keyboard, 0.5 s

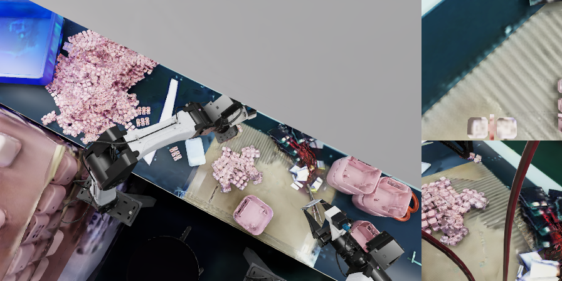R 296 858 -16, -48 40 78, 86 1 52, 53. L 74 950 240, 47 88 7, 34 -11 -94, 28. Camera 1014, 0 98 21, 100 0 0

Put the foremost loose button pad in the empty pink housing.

R> x3 L> d13 r28 s65 k5 q8 j6 x5
